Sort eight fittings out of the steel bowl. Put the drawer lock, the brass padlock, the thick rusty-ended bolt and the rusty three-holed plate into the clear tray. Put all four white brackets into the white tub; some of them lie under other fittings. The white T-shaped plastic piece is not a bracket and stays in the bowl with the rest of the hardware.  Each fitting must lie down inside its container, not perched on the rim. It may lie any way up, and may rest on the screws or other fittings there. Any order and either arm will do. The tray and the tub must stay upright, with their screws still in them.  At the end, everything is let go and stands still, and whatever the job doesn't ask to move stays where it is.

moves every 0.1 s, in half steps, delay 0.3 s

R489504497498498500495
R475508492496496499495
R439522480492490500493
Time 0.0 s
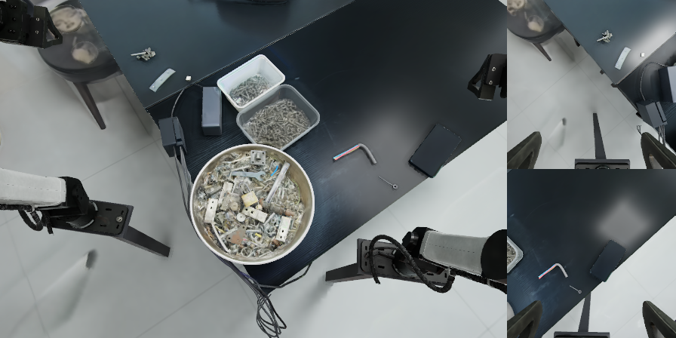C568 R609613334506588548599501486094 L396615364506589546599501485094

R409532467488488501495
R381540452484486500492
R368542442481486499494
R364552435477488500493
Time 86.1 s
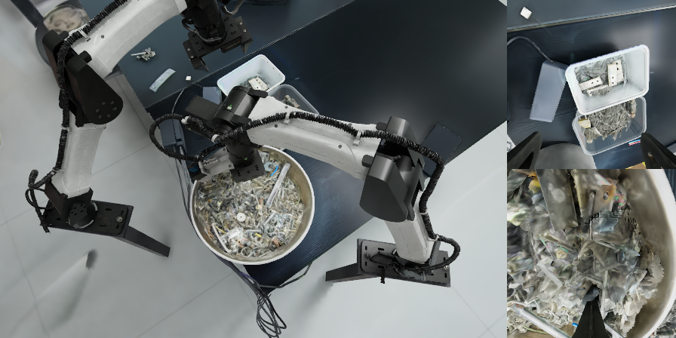C568 R495668315503600501468500595000 L484648379516598515590480538093

R588414482496520499540 L483512496494502508500
R578448489493520496540 L484512496495502505500
R563470488492516494540 L491510498
R541474490495512497540 L495510497
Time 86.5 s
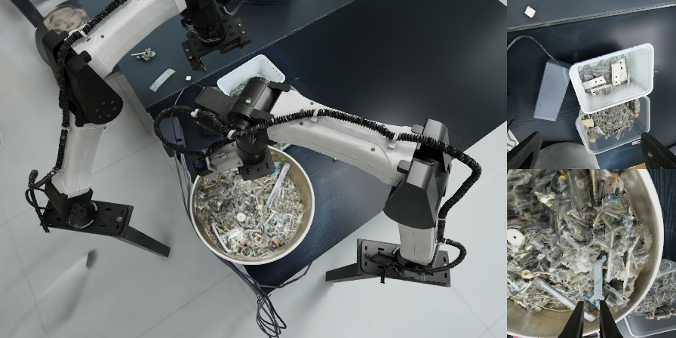C568 R500657313498600504471496596027 L482649378514598513591482538093

R524468490497508503528 L498506499
R516464492500508506512 L500506498
R515464492500506506500
R513464495500506508500
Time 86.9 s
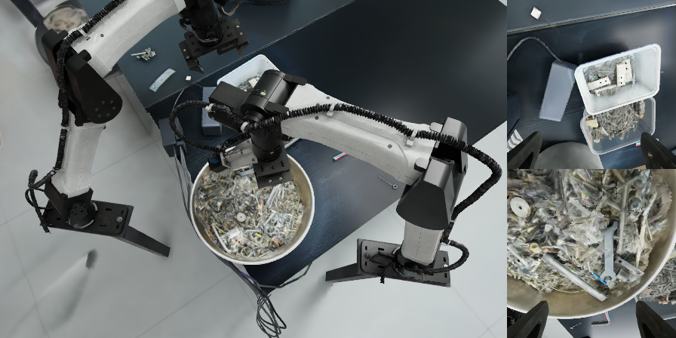C568 R508656313504600500476501597086 L481650378512599512591484537093

R513464495500506508500
R511468495500506508500
R507480494499504504500
R503496495
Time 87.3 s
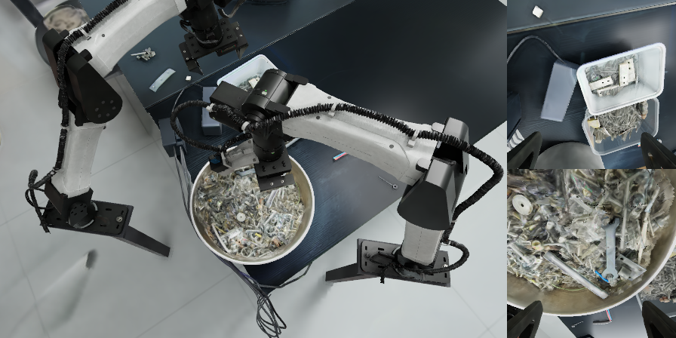C568 R509655312504600500477501597094 L481650377512599511592485537093

R499506496
R498506499
R496506501 L502496501
R498506500
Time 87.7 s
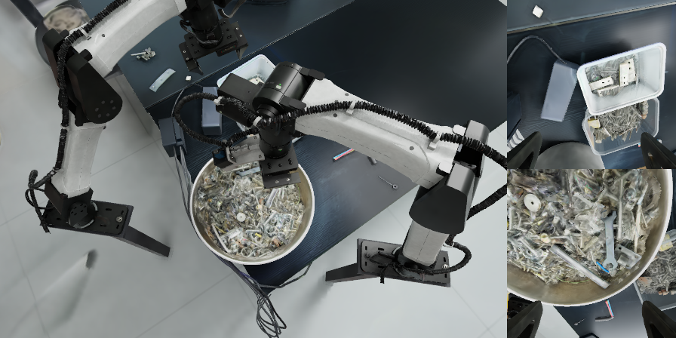C568 R510651312501600501479500598094 L481650377511599511592485537093

R498506500
R498506500
R498506500
R498506500
R498506500
R498506500
R498506500
R498506500
R498506500
R499504502
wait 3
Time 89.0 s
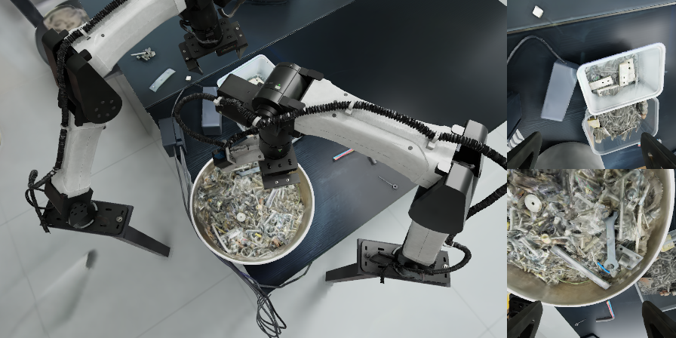C568 R510651312501600500479500598094 L481650377512599511592485537093

hold
R501502504502496501460
R501506506503490503460
R506518515503478505460
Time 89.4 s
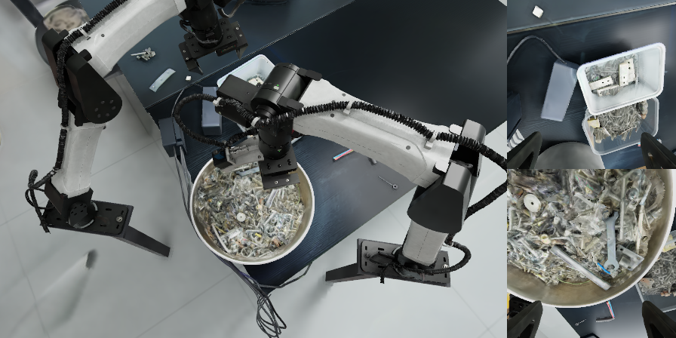C568 R510652312502600500479501598094 L481650377512599511592485537093

R508524525506466509460
R509526535510454514460
R508520539513446519475
R501506539516448523492
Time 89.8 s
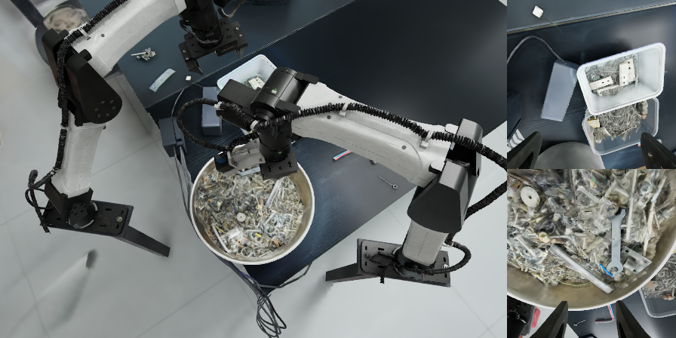C568 R511656312504600498475503597035 L481650377512599511592485537093

R495494536518452522500
R487486530516462521500
R487484524515470517500
R490478517512480514500
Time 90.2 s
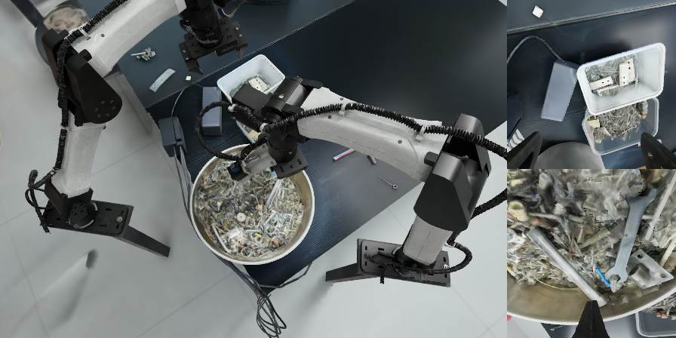C568 R516664316503600499456502590000 L481650377512599511592485537093

R493474514509486512500
R495472512509490512500
R496472509509494512500
R496472507509494510500
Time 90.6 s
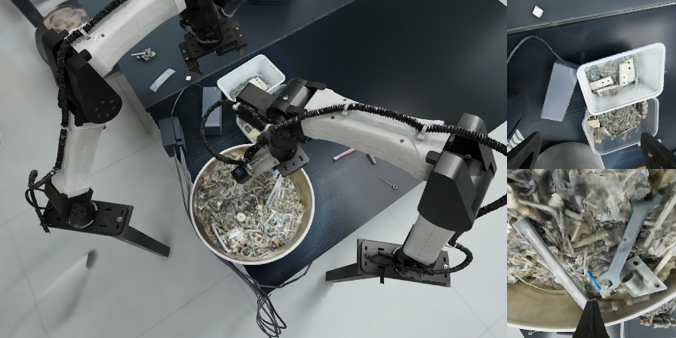C568 R515666318499600501446499584000 L481650377512599511592485537093

R496470507509496510500
R496474507506496509500
R498484507505498505500
R499494504
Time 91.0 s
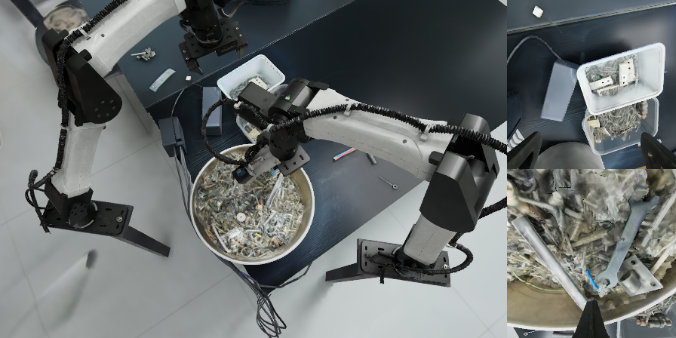C568 R515665318498600503444496583000 L481650377512599511592485537093

hold
hold
hold
R499506502
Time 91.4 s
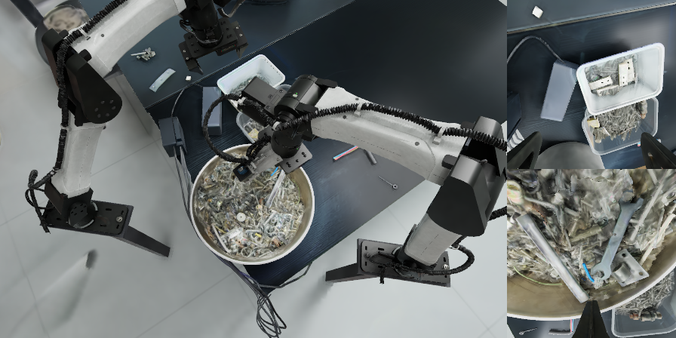C568 R514662319494600505443493582000 L481650377512599511592485537093

R500512502497500497500
R500516502
R502522500496500493500
R502528500494500493500
R502532500494500491500
R502538500493500489500
R502542500491500488500
R502542500491502488500
R502540500493502489500
R502538500493502489500
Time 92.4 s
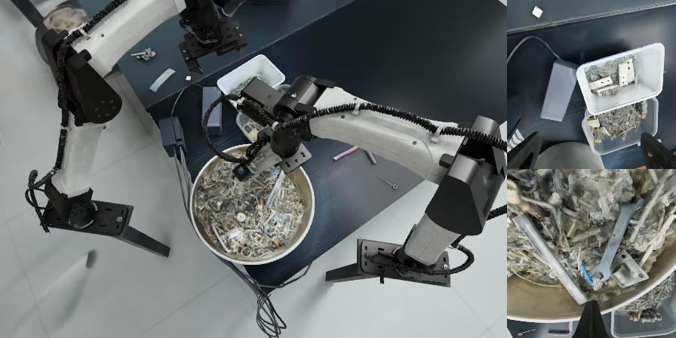C568 R514663319495600504442493582000 L481650377512599511592485537093

R502536500493502489500
R504534499493502489500
R504528499494502491500
R502524500494502493500
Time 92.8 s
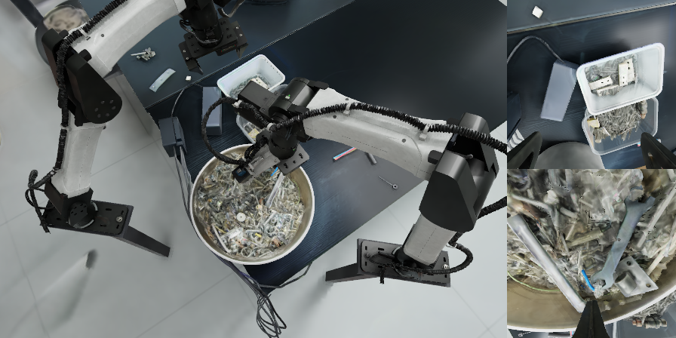C568 R514666319498600503442497582000 L481650377512599511592485537093

R502522500496502493500
R497518497497502495500
R492510494
R490502494
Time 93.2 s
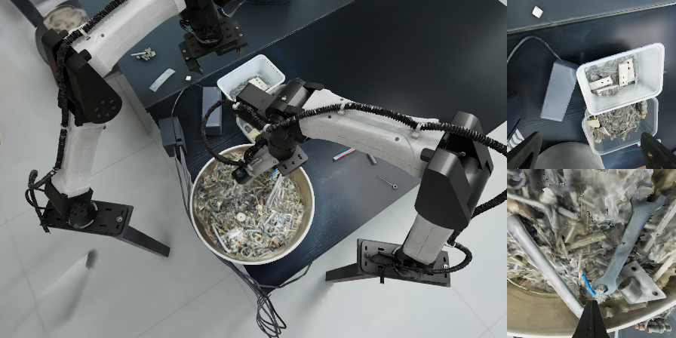C568 R514668319500600501442499582000 L481650377512599511592485537093

R488498493
R483498490
R484498492
R481498488
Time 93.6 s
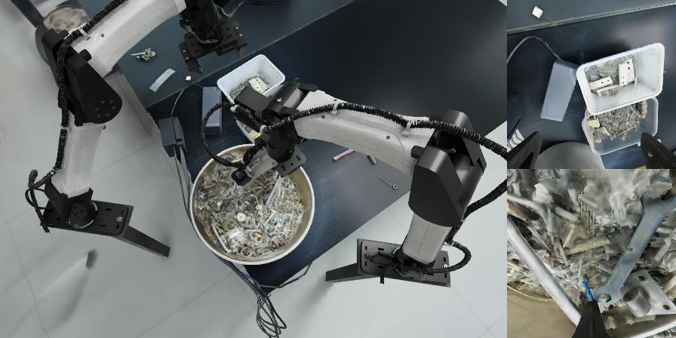C568 R514670319502600500442501582000 L481650377512599511592485537093

R480496486
R483496488
R482498486
R483498484
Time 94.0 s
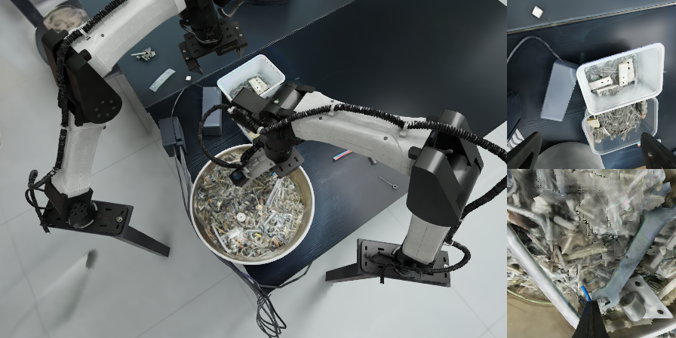C568 R513670318501600500442501582000 L481650377512599511592485537093

R486498485
R488498486
R493498489
R496498491
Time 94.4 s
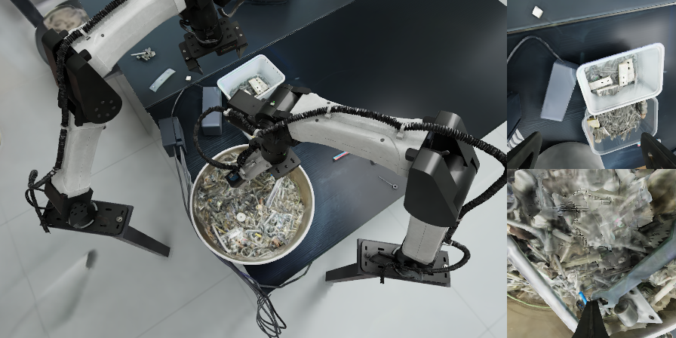C568 R511670317501600501443500582000 L481650377512599511592485537093

R496498491
R496498491
R496500491
R500500492
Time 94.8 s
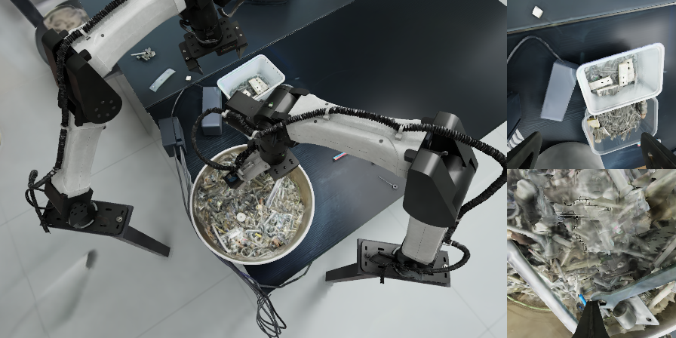C568 R510670317501600501443500582000 L481650377512599511592485537093

R503500495
R506500499
R504500499
hold
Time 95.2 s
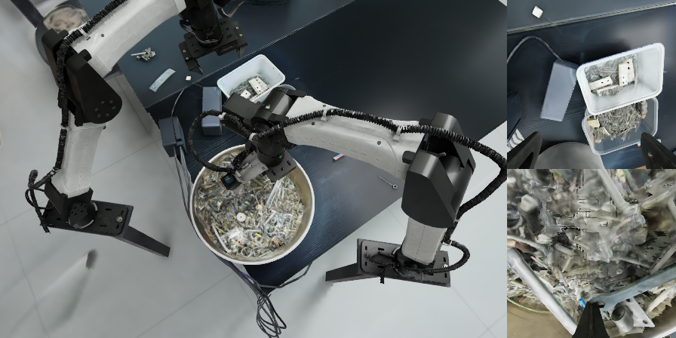C568 R509670316501600501443500582000 L481650377512599511592485537093

hold
hold
hold
hold
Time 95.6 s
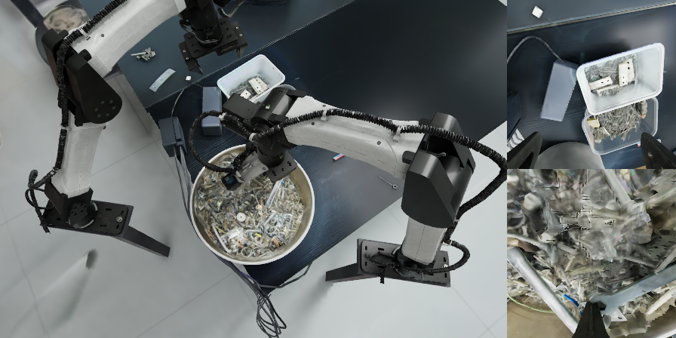C568 R510670316501600500443501582000 L481650377512599511592485537093

hold
hold
hold
R500492500500498502500
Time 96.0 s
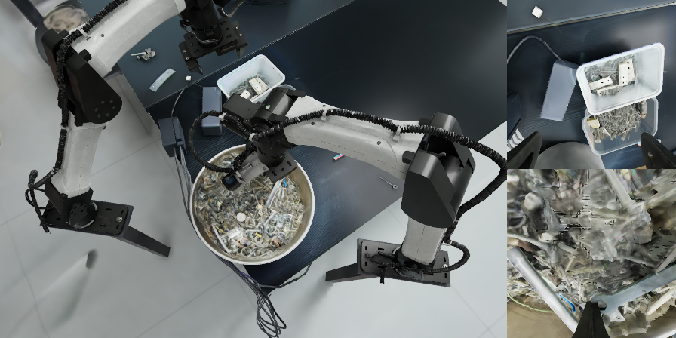C568 R510670316501600500443501582000 L481650377512599511592485537093

R500482500503498503500
R498460500507498511500
R498440500510498516500
R500414498508512516500
R499390496508524515500
R500400492501536506500
R506424484495542495500
R516454480491536490500
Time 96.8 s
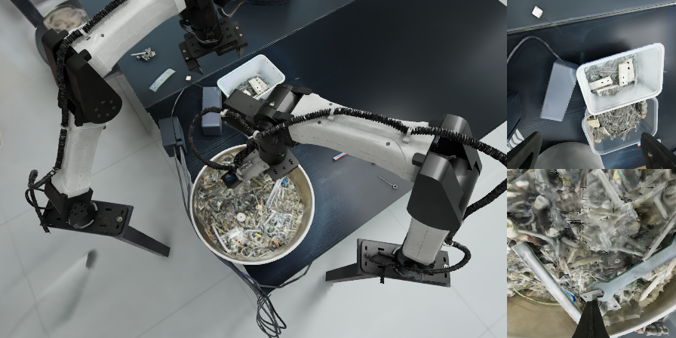C568 R509663316497600503446496584000 L481650377512599511592485537093

R517480479490528486500
R518502481490518486540
R513506486494510491540
R508502490497506497540
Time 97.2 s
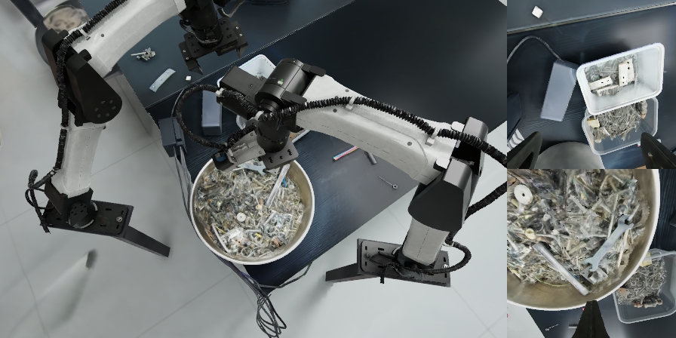C568 R508652316496600503460495592000 L481650377512599511592485537093

R502498493500502498540
R500498494500502500540
R501500496500500500528
R500500498500500500512
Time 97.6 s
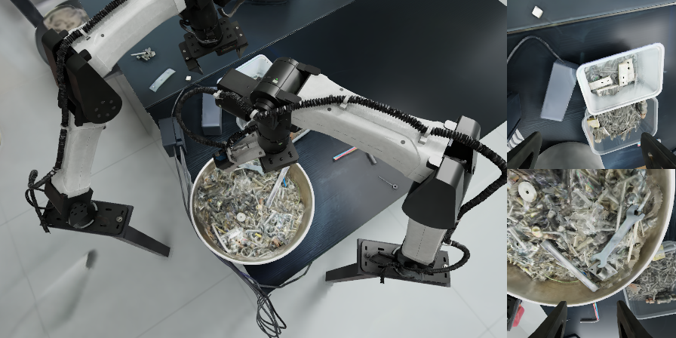C568 R509652315501600500466500594066 L481650377512599511592485537093

hold
hold
hold
hold
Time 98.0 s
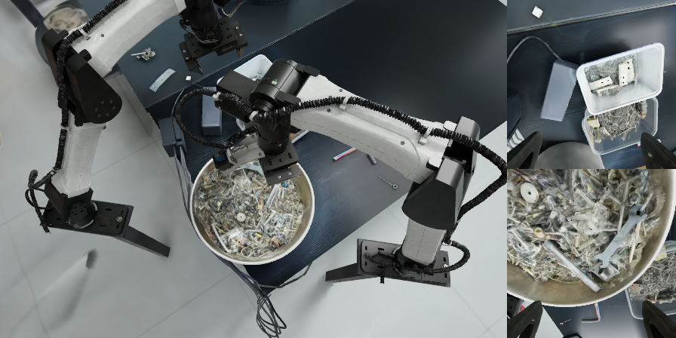C568 R509652314502600500466500594094 L481650377512599511592485537093

hold
hold
hold
hold
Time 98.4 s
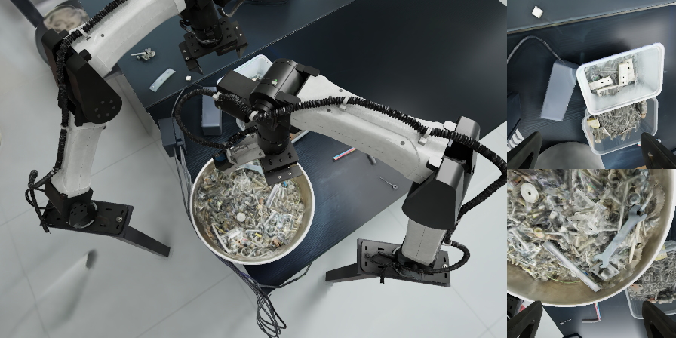C568 R509652314502600500466500594094 L481650377512599511592485537094

hold
hold
hold
hold
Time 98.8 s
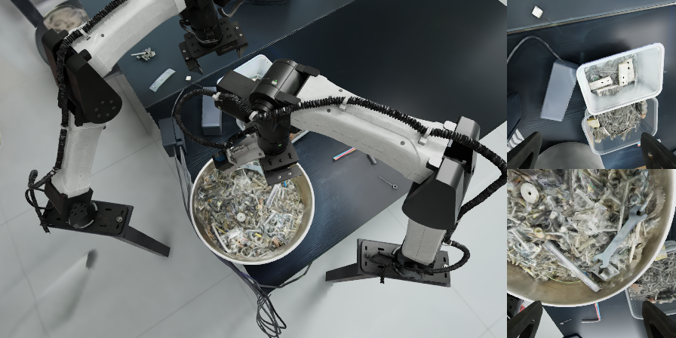C568 R509652314502600500466500594094 L481650377512599511591485537094

hold
hold
hold
hold
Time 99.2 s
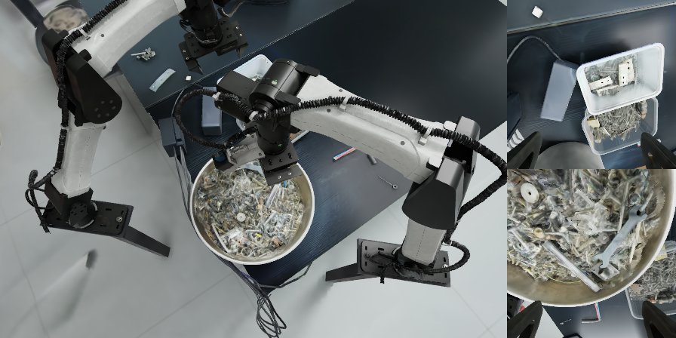C568 R509652314502600500466500594094 L481650377512599511591485537094

done
